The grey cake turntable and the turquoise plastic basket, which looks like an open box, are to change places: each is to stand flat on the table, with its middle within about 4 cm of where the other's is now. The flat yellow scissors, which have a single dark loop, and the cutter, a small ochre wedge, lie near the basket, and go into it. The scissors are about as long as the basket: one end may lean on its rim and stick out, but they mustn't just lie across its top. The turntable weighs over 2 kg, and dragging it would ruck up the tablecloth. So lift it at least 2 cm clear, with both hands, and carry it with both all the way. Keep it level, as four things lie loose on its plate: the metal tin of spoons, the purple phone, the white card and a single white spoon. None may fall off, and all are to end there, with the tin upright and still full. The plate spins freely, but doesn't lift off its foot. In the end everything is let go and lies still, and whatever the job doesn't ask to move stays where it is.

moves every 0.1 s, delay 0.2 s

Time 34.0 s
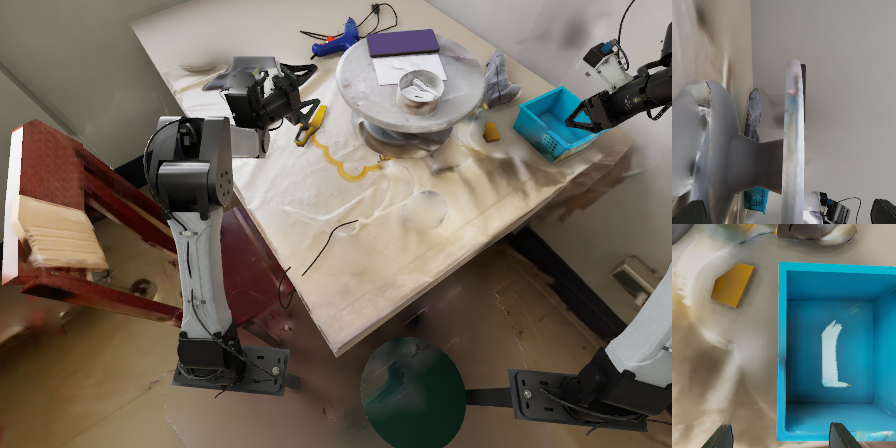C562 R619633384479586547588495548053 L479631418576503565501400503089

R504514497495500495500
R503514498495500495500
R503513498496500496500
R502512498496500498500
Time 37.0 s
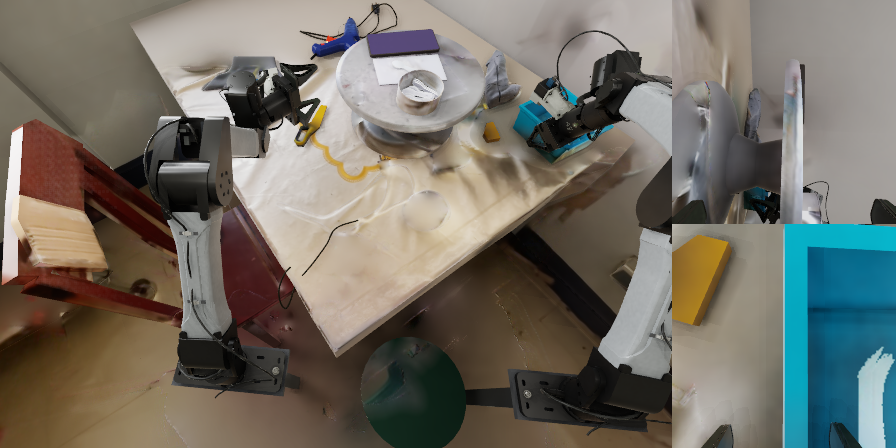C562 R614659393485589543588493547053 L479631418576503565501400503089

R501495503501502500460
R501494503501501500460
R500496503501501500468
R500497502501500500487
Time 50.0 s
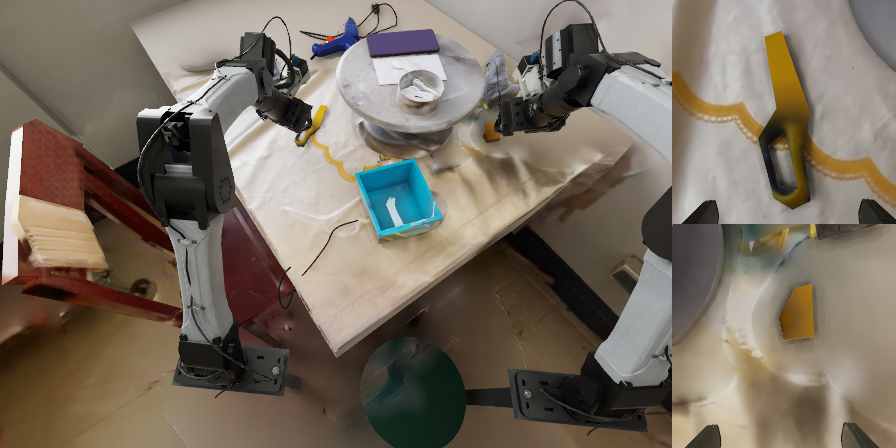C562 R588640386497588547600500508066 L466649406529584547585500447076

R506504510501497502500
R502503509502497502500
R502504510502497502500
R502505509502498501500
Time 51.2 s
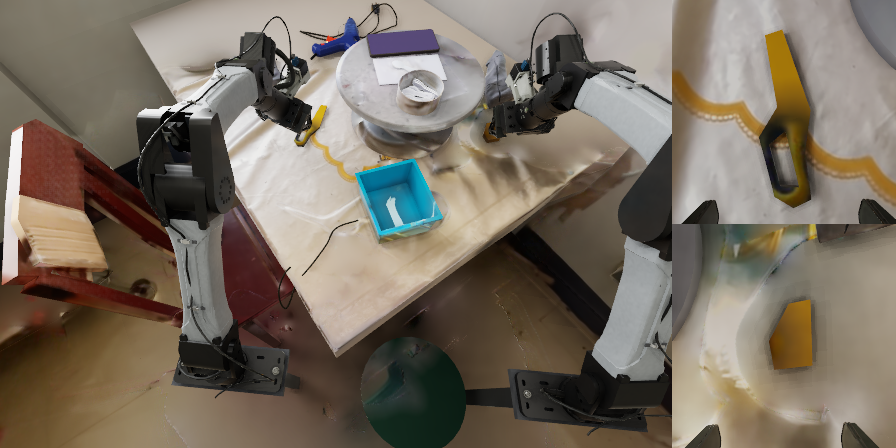C562 R590649392496589546600501508066 L466649406528584547585501447076

R502495505503498501500
R502496503
R502496502
R501497501
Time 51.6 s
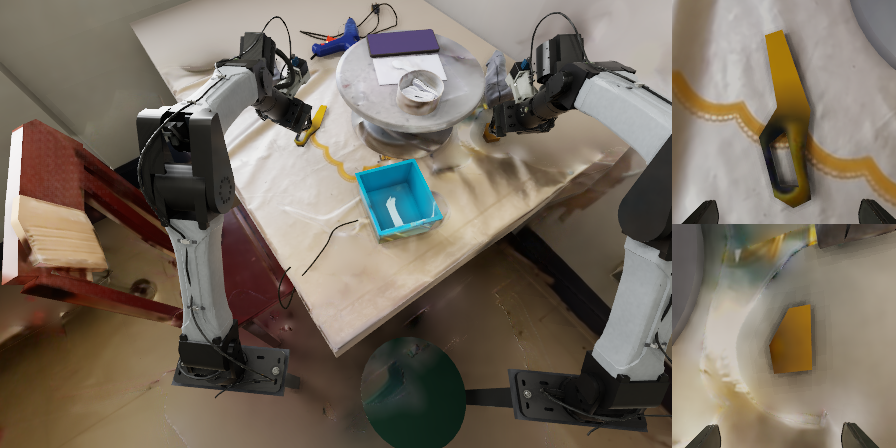C562 R590649393495588547600501509066 L466649406528584547585501447076

R500497501
R500497501
R500497500
R500497500
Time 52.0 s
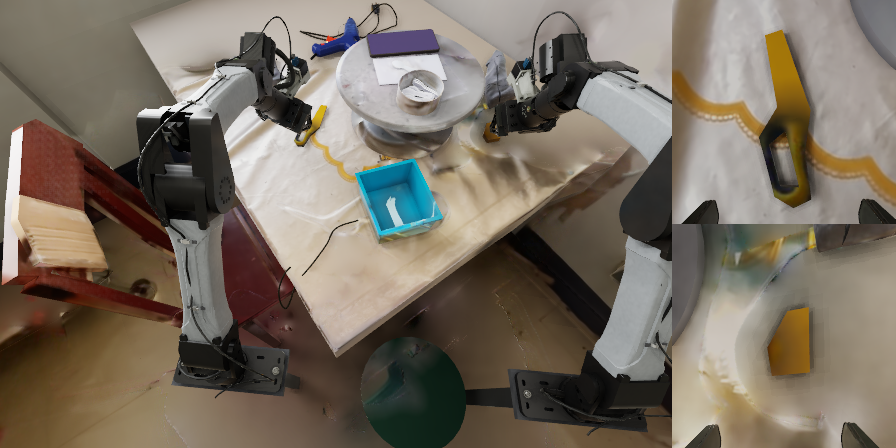C562 R590649393494588548599501510066 L466649406528584547585501447076

R500498500
R500498500
R500498500
R500498500
R500498500
R500498500
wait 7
R501508506 L503509506
R501518512 L507518513500502500500
R501529517 L510527517
R501544518496500500500 L512530518
R500554514494500500500 L513528517
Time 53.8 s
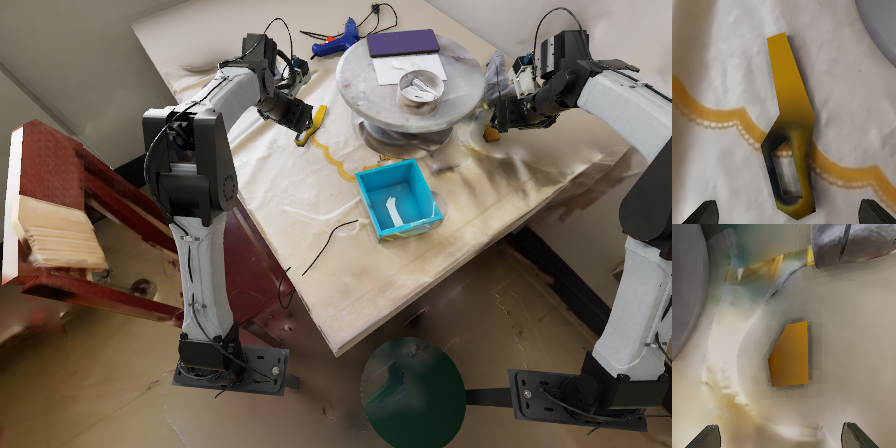C562 R590647396494585552599501510066 L466652409529584546585500447076

R500554514494500500500 L515524517
R500541510496500500500 L513517513
R499531507 L509512509
R499524502 L505508505
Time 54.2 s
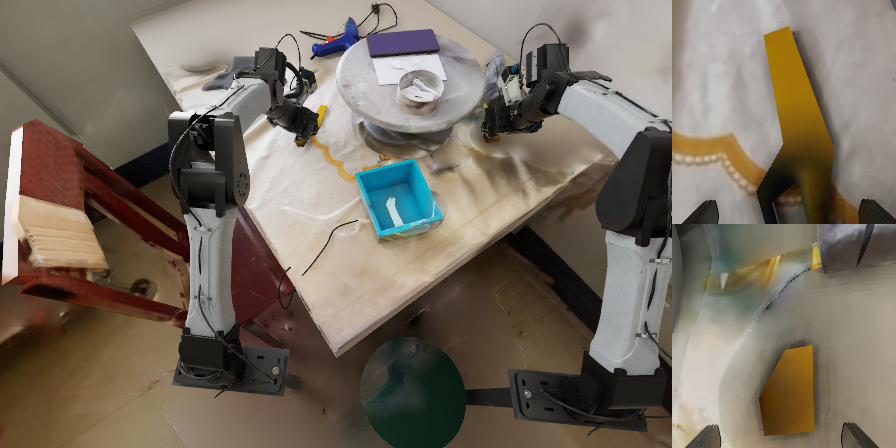C562 R590657401494587550599501510066 L469662413529584545584500446076

R500522501 L504506504
R500522499497500500500 L503506502
R500523497496500500500 L503507499
R499523496495500500500 L503506499
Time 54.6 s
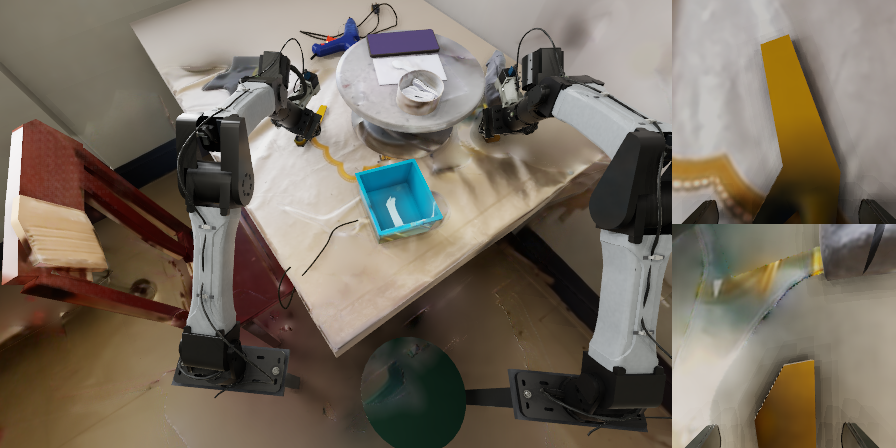C562 R590660404494586551599501510066 L470665416530584546584500446076

R500524496495500500500 L503506499
R500523496495500500500 L503506499
R500522496496500500500 L503506499
R500518496496500500460 L502506498499500501460
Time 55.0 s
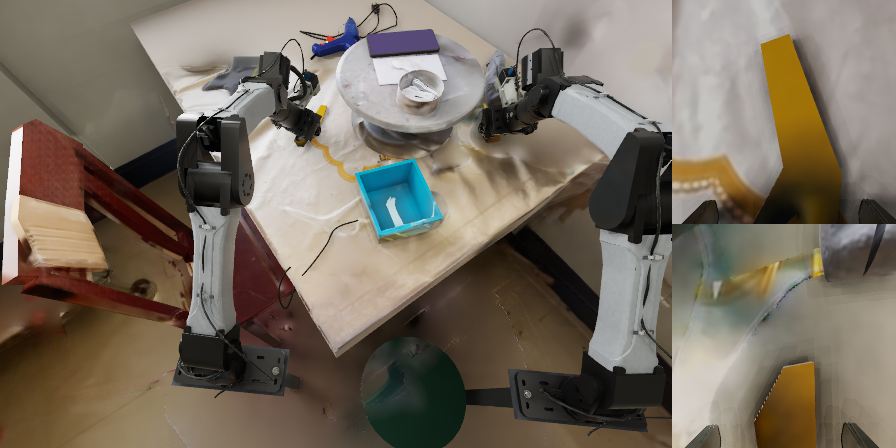C562 R590661404494586551599501510066 L470665416530583546584500446076

R500511497498500500460 L501505498499500501460
R500506498499500500460 L499505497499500501460
R500505498499500500466 L499505497499500501460
R499505498499500500466 L499505497499500501460
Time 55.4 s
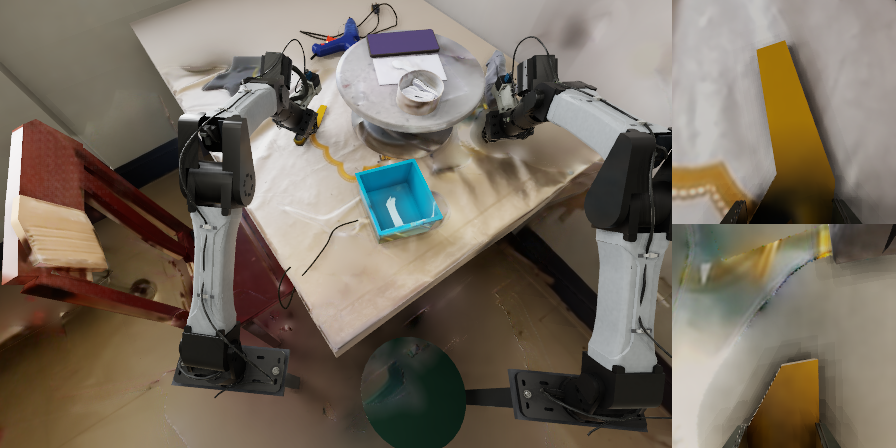C562 R590665403494587549599501510036 L471665417530583547584501446046

R499505498499500500466 L499505497499500501460
R500492495 L497492494
R500479492 L495479491
R500467489 L494465489
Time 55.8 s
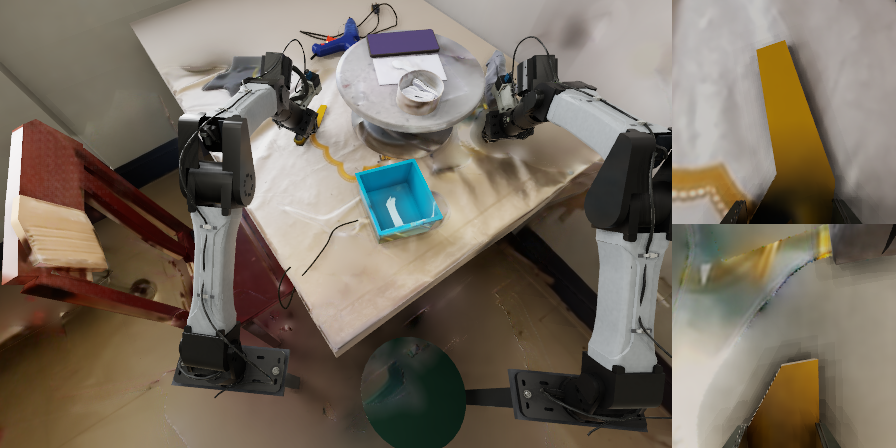C562 R590665404494587549599501510036 L471665417530583547584501446046

R501454489 L493452490
R501456495 L494453497503500500490
R501458503506500500490 L496455505507500499490
R501458507508500500490 L498457510509501499490
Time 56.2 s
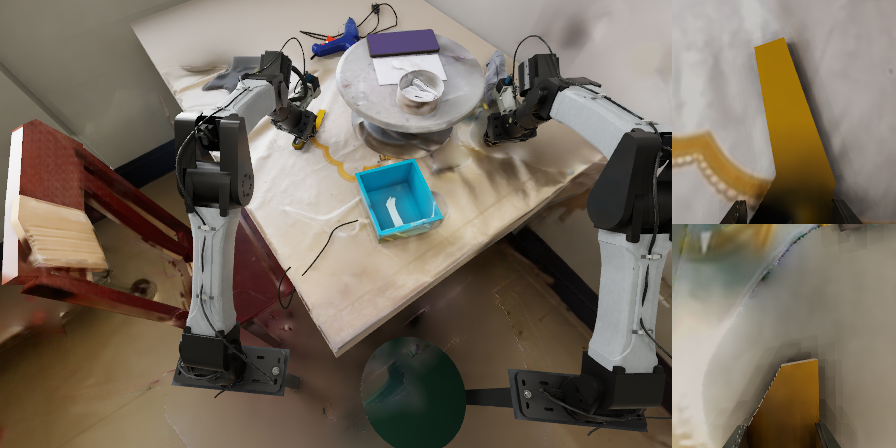C562 R590664399494590542599502510036 L470664411529587540584497446046

R501458507508500500490 L498457510509501499490
R501458507508500500490 L498457510509501498490
R501458507508500500490 L498457510509501498490
R500461508508500500490 L500458511509501498490
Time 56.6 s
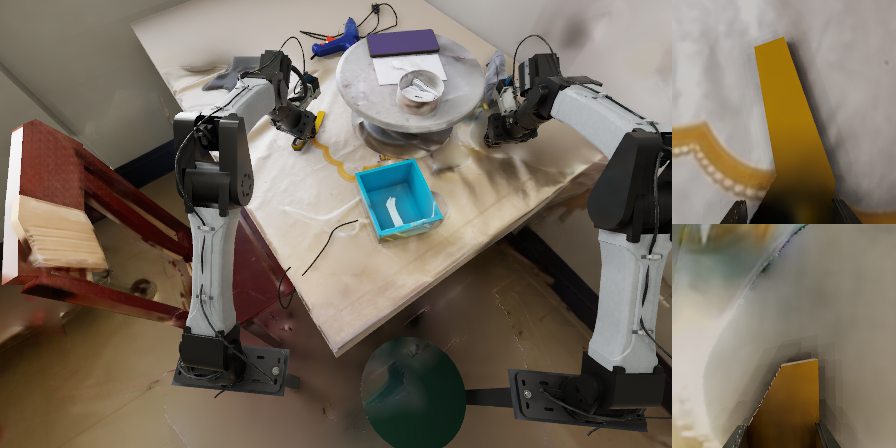C562 R590664398494591541599502510035 L470664410528588539584497446046

R501471506506500500490 L500463510509501499490
R501487502 L499476506506501499490
R500502498 L499493502
R500509497 L499506501
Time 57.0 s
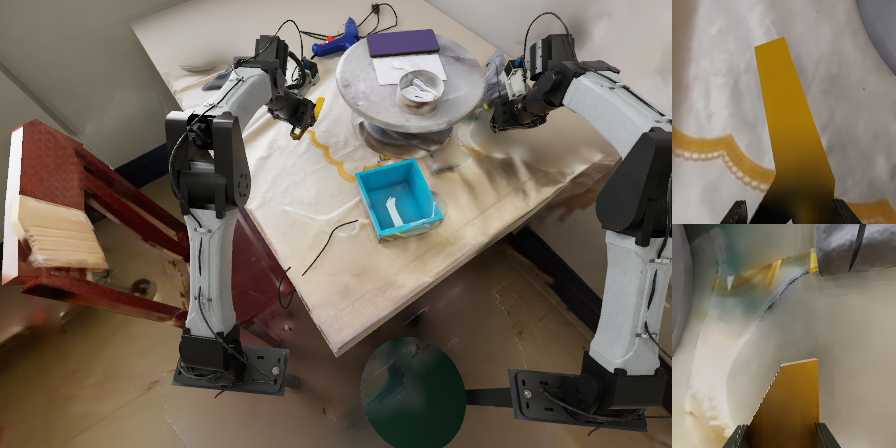C562 R590653401494587549599501510035 L471654413529584545584500445046

R500509498 L498509500
R500509498 L498509500
R500508498 L498509500
R500508498 L499509499
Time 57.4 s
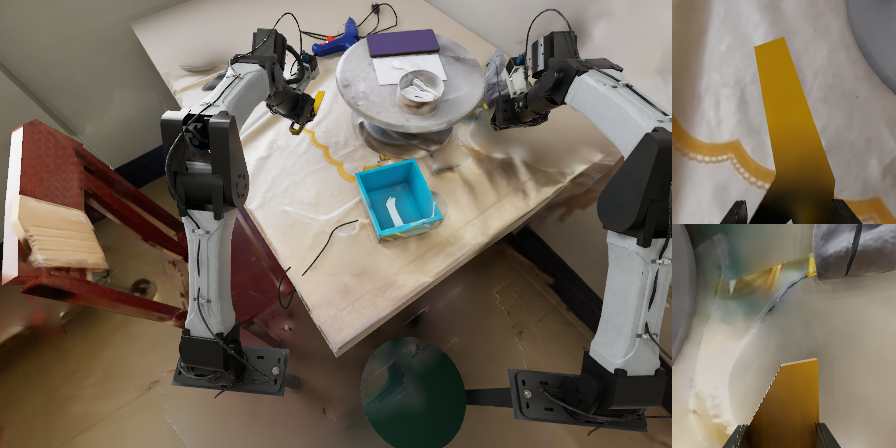C562 R590652401494587549599501510035 L471651413530583547583501445046

R500508498 L500509499
R500508498 L500509499
R500508498 L500509499
R500508498 L500509499
R500508498 L500509499
R500507499 L500508499
R500506499 L500506499
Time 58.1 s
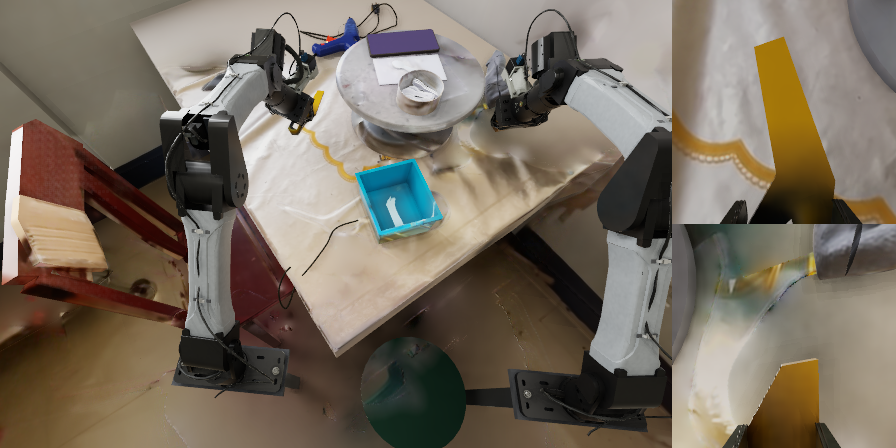C562 R590652401494587549599501510036 L470651413530583547584501445046

R500505500 L500503499
R500505500
R500505500
R500504500
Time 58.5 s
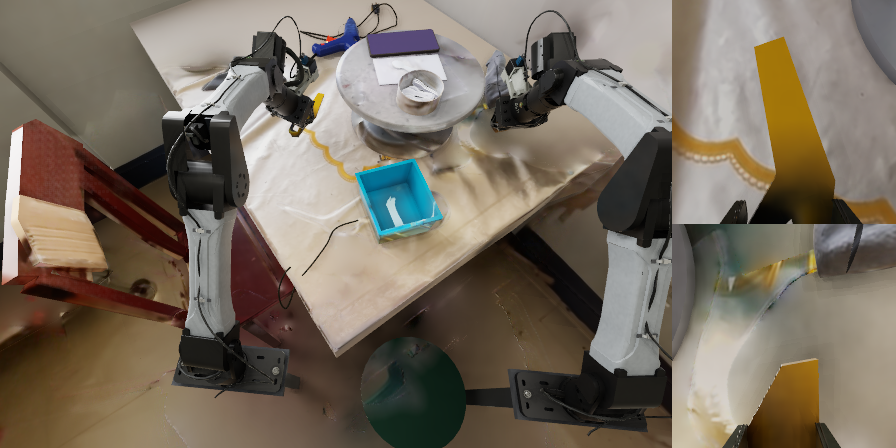C562 R590652400494587548599501510035 L470653413530584546584501445046

hold
hold
hold
hold
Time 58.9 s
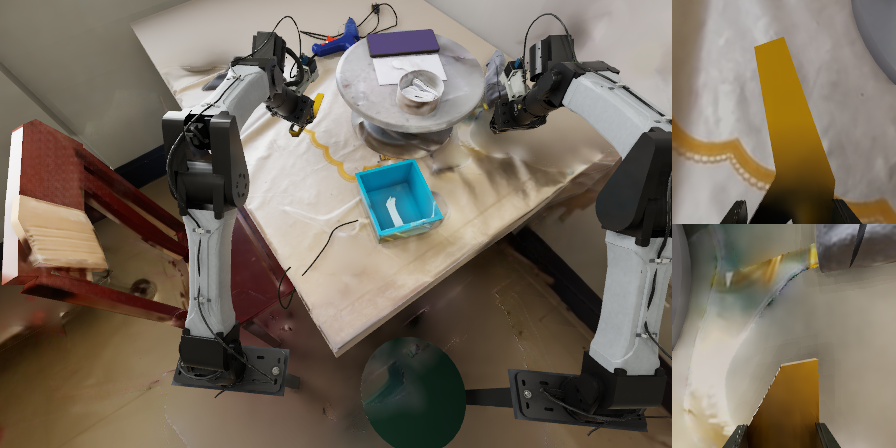C562 R590654400494588547599501510035 L470653413530584546584501445046

R499486499
R498473498
R492461494501498500490
R486453493504498500490
R479458484504497500490
R474455478506497500490
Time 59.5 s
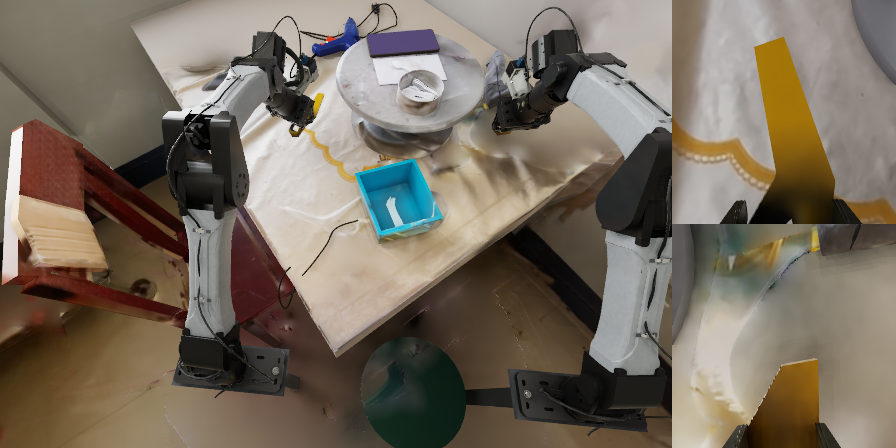C562 R590652396494591541599502510036 L470653413530584546584501445046

R466455473507496500490
R463460472507497500490
R465469469506498500490
R468475468504499500490
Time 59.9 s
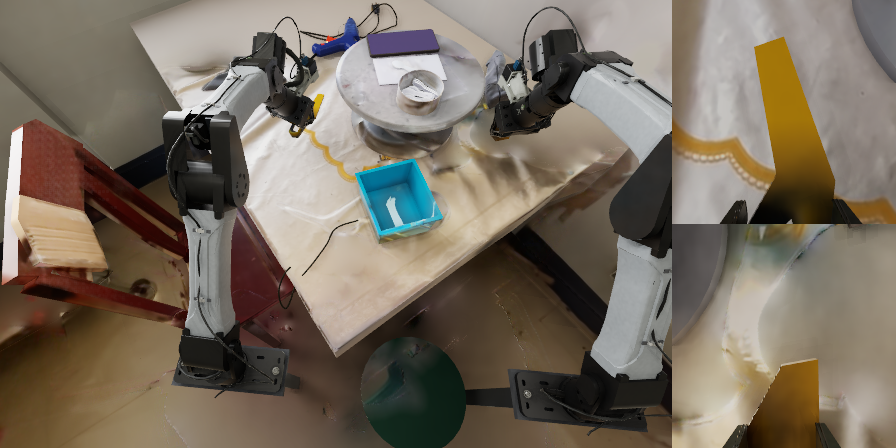C562 R584647388492591540599502514036 L470653413530584546584500445046

R469476469504500499490
R469475471505500499490
R468474472506501499490
R467475473505501499490
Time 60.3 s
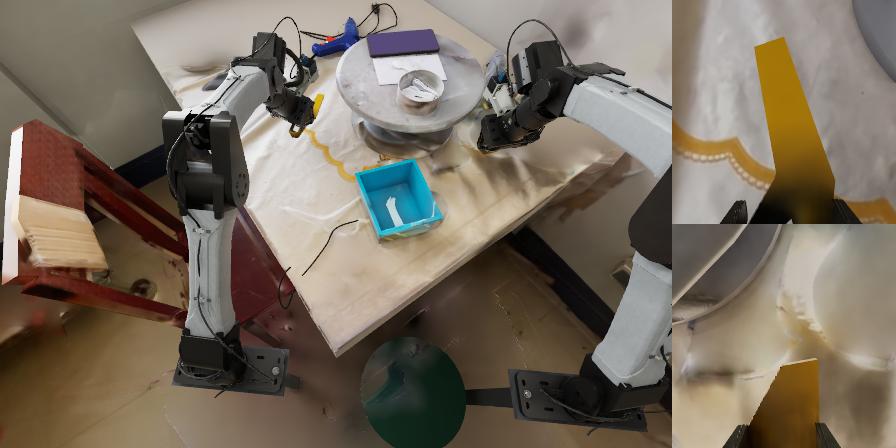C562 R574646377490592537598503518036 L470653413530584546584500445046

R466476475505501499490 L501496487499499500490
R465478476505501500490 L502493474499498501490
R465479476505501500490 L503484463499497501490
R464478478505501500490 L504464464503497501490
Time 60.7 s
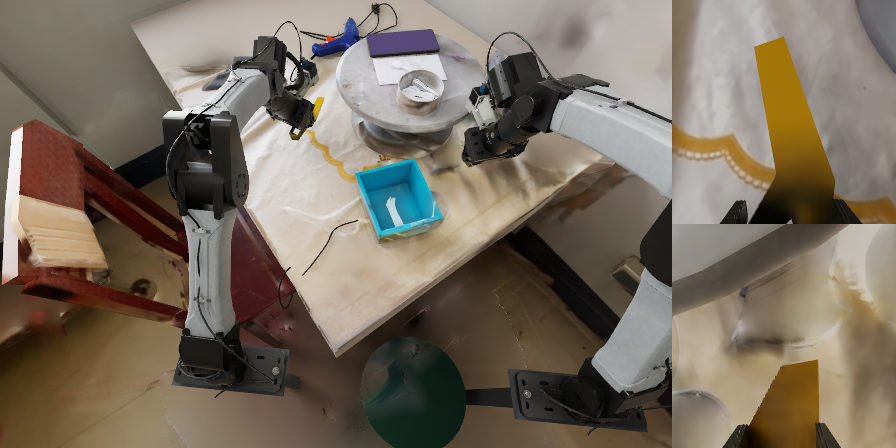C562 R563645368490593536598502520036 L470657410529585543584499445046

R463478480505501500490 L507453466506497500490
R463479480505502500490 L508456465506497500490
R463480481504502500490 L507465463503496501490
R463480482504502500490 L506472462502496502490
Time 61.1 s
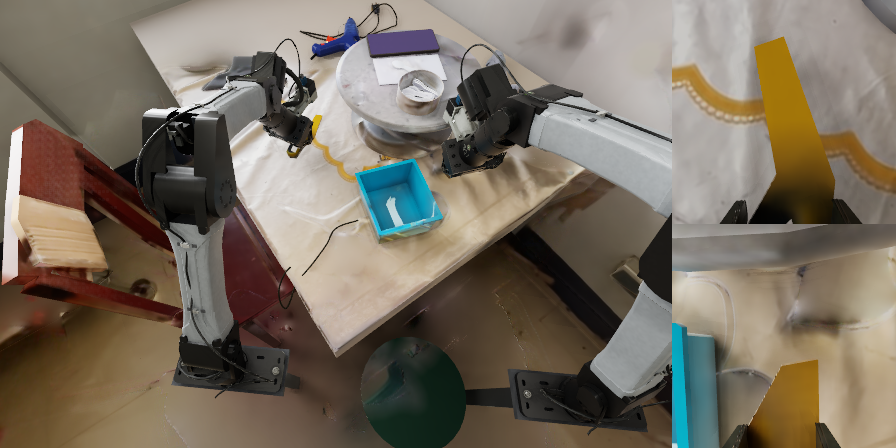C562 R551645361490593535597502523036 L469655397528587541585498447046

R462479485505502501490 L505474462502496502490
R459477489506502501490 L505472462502496502490
R458480491506502501490 L504471463503495501490
R458487492505502501490 L504472463503495501490
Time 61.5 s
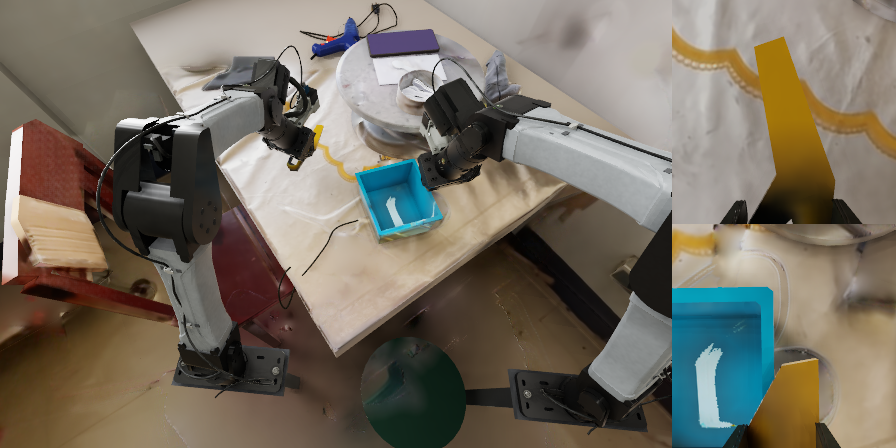C562 R539645353490594532597501525036 L471651383525588539586498448046

R462502492503502500490 L504474461502495501490
R465511492502502499490 L503476461501495502490
R475518496502501500490 L503478462501495502490
R484518501503501501490 L502480468502495501490
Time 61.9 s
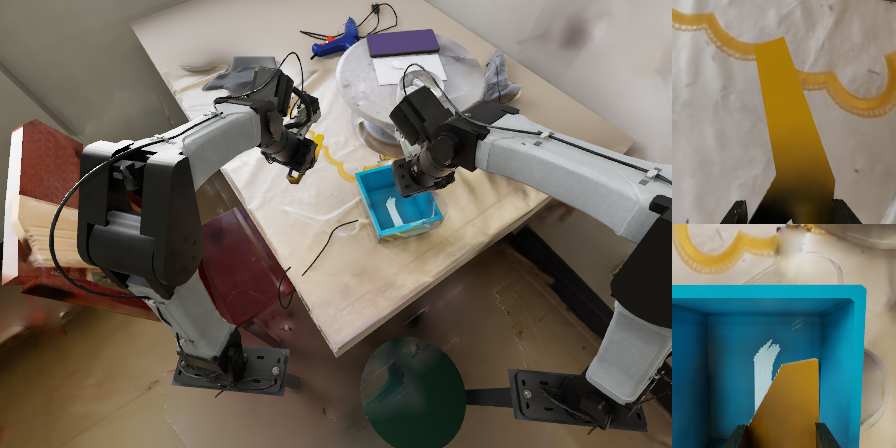C562 R527644348489594533596501527036 L473646370523589540587499451046

R493516501503501500490 L501482474502496501490
R498519497 L499486485501496501490
R498519497 L499489493502497501490
R498516498 L499491497502498501490
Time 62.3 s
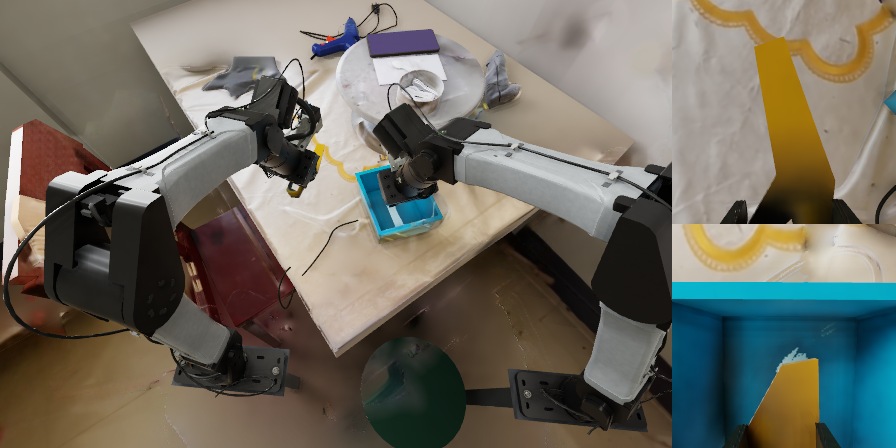C562 R522651348488593534596502527036 L474642360522589539588500453046

R498512497 L500491497
R498510498 L500491497
R498509498 L500490498
R498510498 L500491498
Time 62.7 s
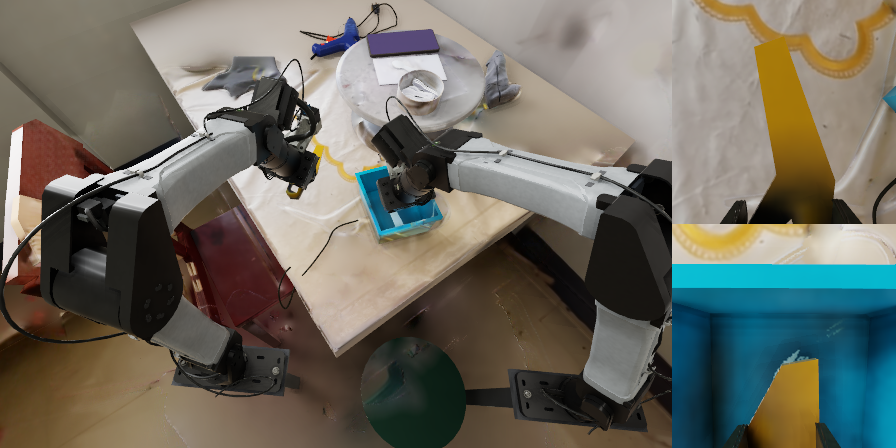C562 R522656348489594533596502527036 L473642359521590539589500454046

R498510497 L500495499
R498508497 L501497500
R498505498
R498502498
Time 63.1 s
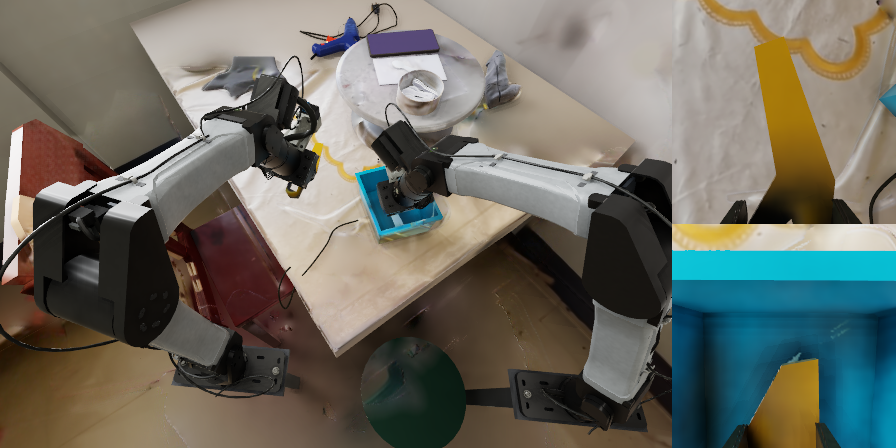C562 R522659348489594533596502527036 L474640359520589541589501454046

R498500498
R498500498
R497500498
R498499498
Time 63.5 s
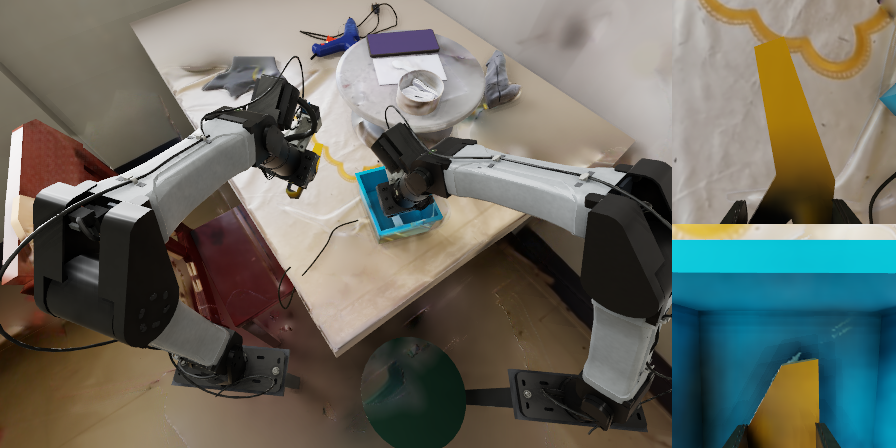C562 R522660348489594533596502527036 L474640359520589541589501455046

R498499499
hold
R500498501
hold
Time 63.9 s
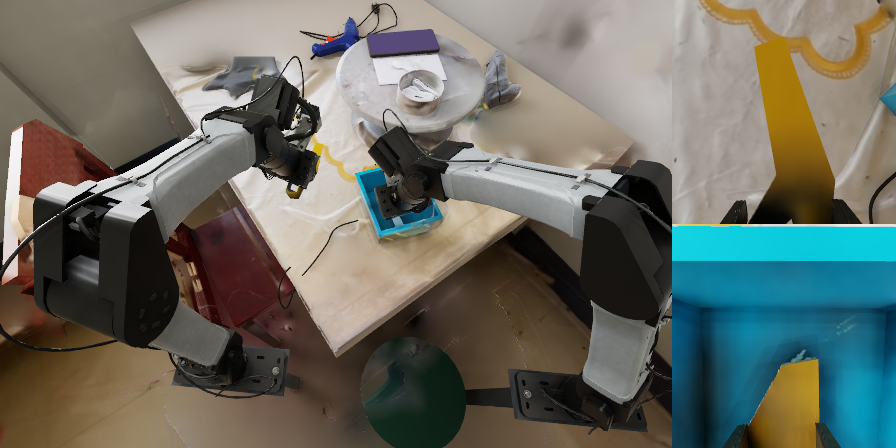C562 R522660347490593534596501527036 L474640359520589541589501455046

hold
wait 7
R500499500499500500514
R500499500500500500514
R499498500500500501512
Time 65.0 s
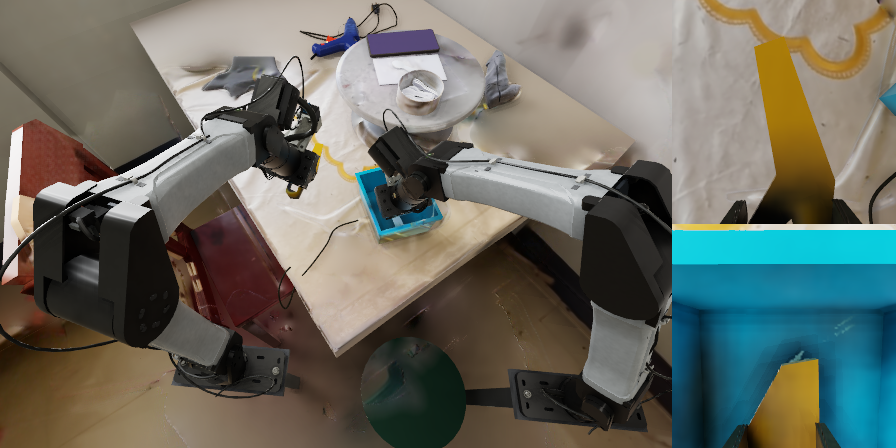C562 R522660348490593535596500526036 L474640359520589541589501455046

R500498500
R500499500
hold
R500486498
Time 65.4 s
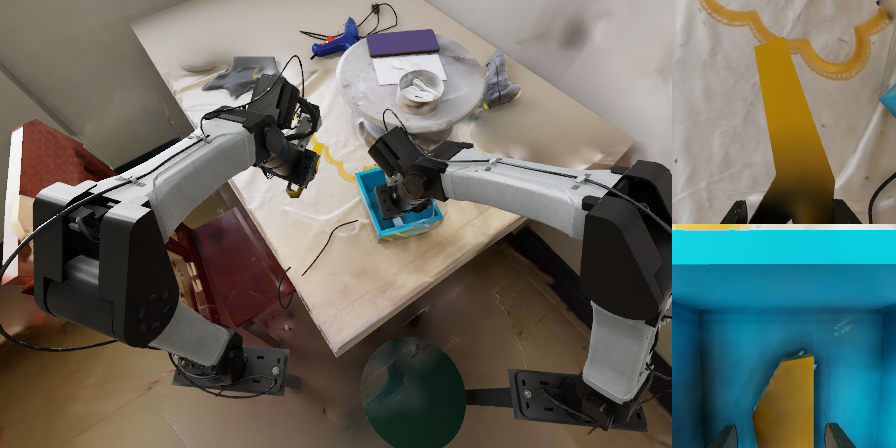C562 R522660348490593535596500526048 L474640359520589541589501455046

R501474497
R504462496502501502500
R502447500506502504500
R508443500508502505500 L512497495497499501490
R514447500508503505500 L525493491495498502490
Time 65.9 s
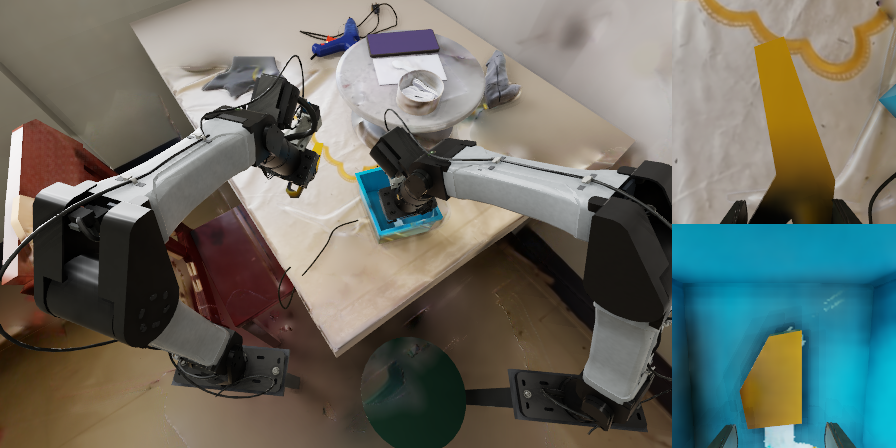C562 R524658344494595531597498526048 L474640359520589541589501455046

R524458497507503503500 L535491490494496503490
R534471493504503501500 L536496491492494504490
R542483492502503499500 L534502491491492505490
R545487493502503499500 L533503492491491505490
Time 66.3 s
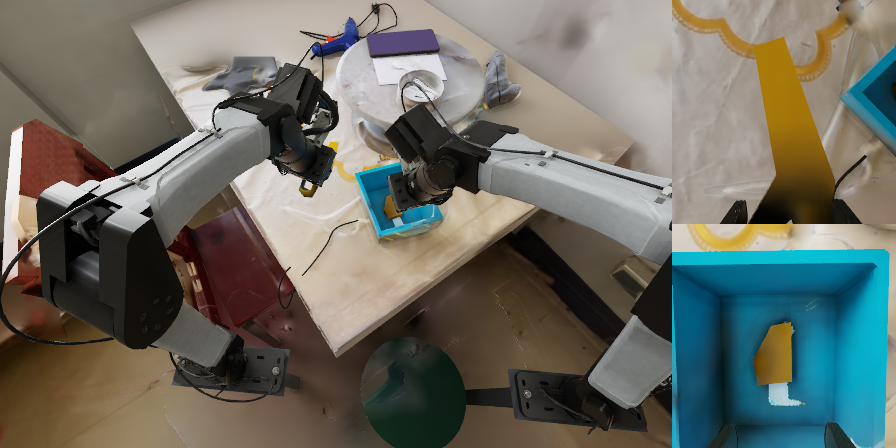C562 R527643342488592537597502525048 L483634355520591537588500452046

R544488493503501499500 L534502492491491505490
R542487493503500500500 L534502492492491505490
R541487493503500500500 L535505492492491505490
R539488492503500501500 L536507492492491505490
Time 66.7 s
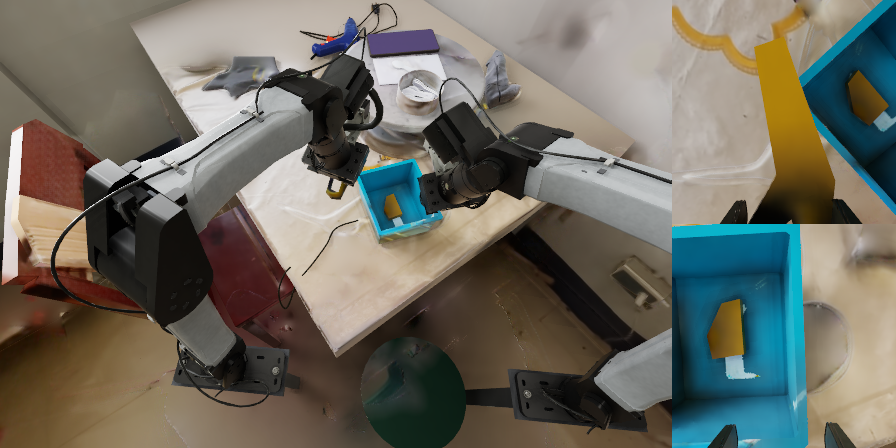C562 R540640339491592539598501521048 L497631350515595528589499455046

R538489492503499501500 L536510492491491506490
R538490491503499501500 L537512492491491506490
R537490491503499501500 L537518492491491506490
R537491491 L536523491491491506490
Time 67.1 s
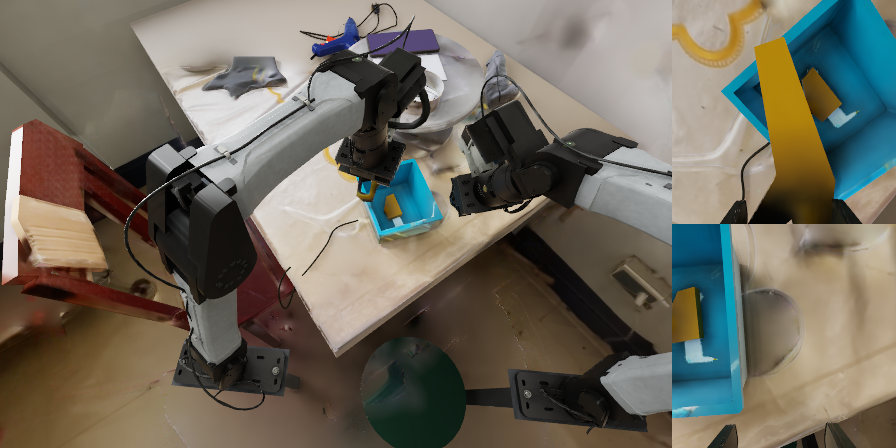C562 R554636337492591542598501518048 L510629346510598519591499459046

R534491491502498501500 L526534494490491506490
R530493491501497501500 L516540497491492506490
R523495492501497501500 L507539498491493506490
R513498494500497501500 L502535499493494505490
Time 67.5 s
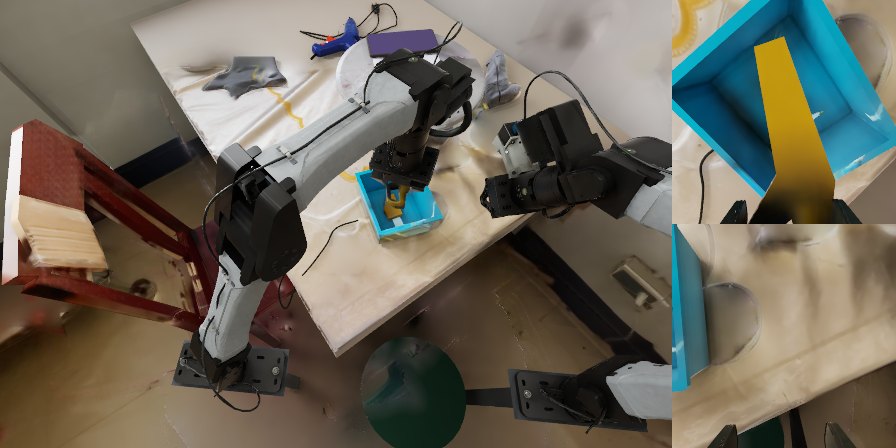C562 R566633334493589545599500515048 L521633343505599512593500464046

R505500496499497500500 L500531500494495504490
R502501497499497500500 L499529500495496503490
R502501497 L497531499494497504490
R502501497 L495531498494498505490
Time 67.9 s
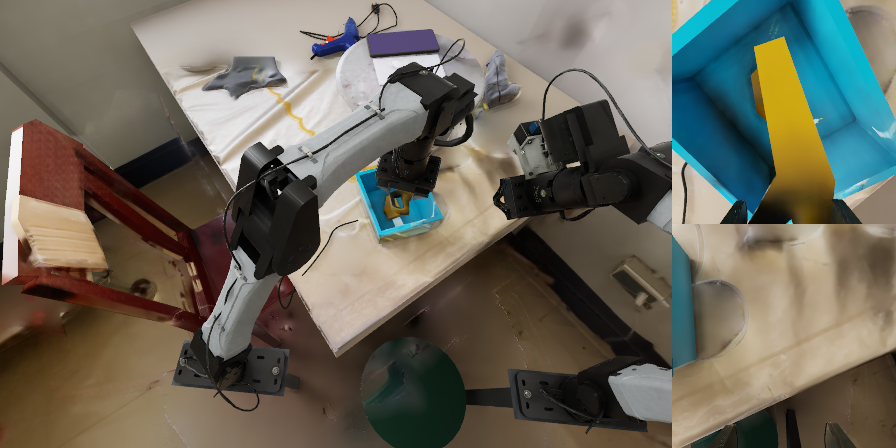C562 R570632333492589546599500516048 L523639343503600508595500468046

R502501497 L494532497494499506490
R502500498 L494532497495499505490
R502499499 L494533497495499505490
L493533496495499505490
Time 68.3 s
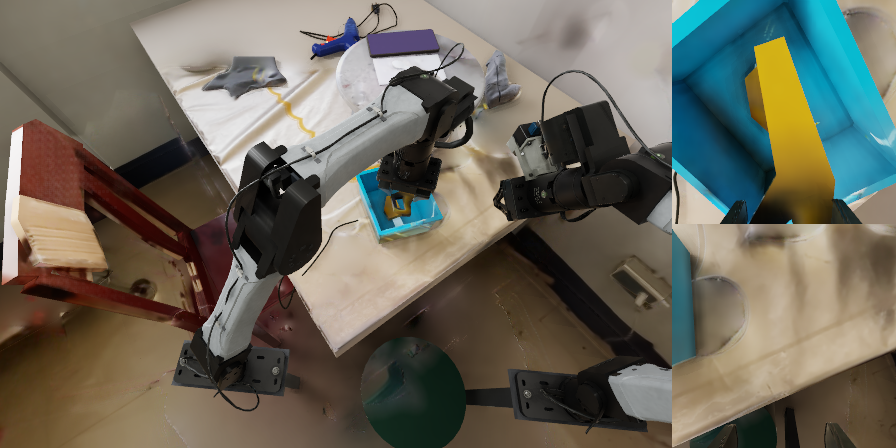C562 R570633333492589545598500518048 L524641343503600507595499469046

L494529497496499505490
L493526497496499505490
L493523497496499505490
L493522497496499505490
